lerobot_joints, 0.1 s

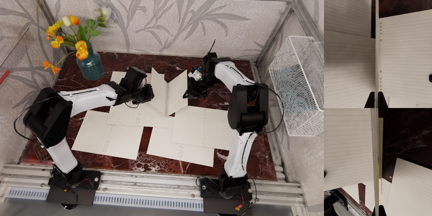R joints 10 117 93 -62 -37 10, 377 -131 111, -4 61 -79, 1 -79 -61, 2. L joints -35 100 64 -11 6 -47, 367 24 115, 49 -47 -73, 1 -83 55, 5. Camera -162 -43 860, 53 2 -85, 6 -100 2
{"right_j1.pos": 10.3, "right_j2.pos": 116.7, "right_j3.pos": 92.7, "right_j4.pos": -62.1, "right_j5.pos": -36.8, "right_j6.pos": 9.8, "right_grip.pos": 2, "left_j1.pos": -34.6, "left_j2.pos": 100.0, "left_j3.pos": 64.2, "left_j4.pos": -11.3, "left_j5.pos": 5.8, "left_j6.pos": -47.0, "left_grip.pos": 5}

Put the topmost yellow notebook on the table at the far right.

{"right_j1.pos": 10.2, "right_j2.pos": 116.9, "right_j3.pos": 93.0, "right_j4.pos": -62.2, "right_j5.pos": -36.9, "right_j6.pos": 10.0, "right_grip.pos": 0, "left_j1.pos": -34.6, "left_j2.pos": 100.3, "left_j3.pos": 64.6, "left_j4.pos": -11.4, "left_j5.pos": 5.9, "left_j6.pos": -47.0, "left_grip.pos": 19}
